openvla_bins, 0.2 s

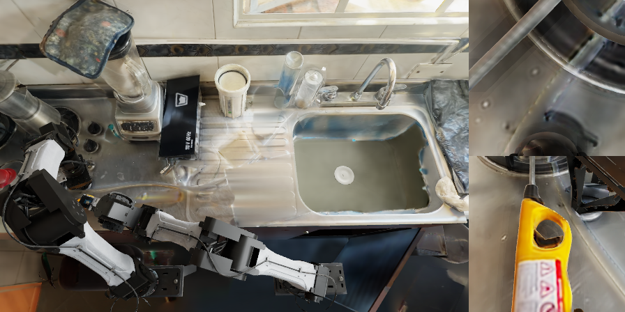R -402 165 798, -78 -2 63, 30 -89 35, 39. L -508 88 849, -23 50 83, -49 -80 34, 38. Camera 841, 0 -37 -93

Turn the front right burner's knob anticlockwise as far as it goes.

128 128 128 128 128 128 0 128 128 128 127 127 129 73
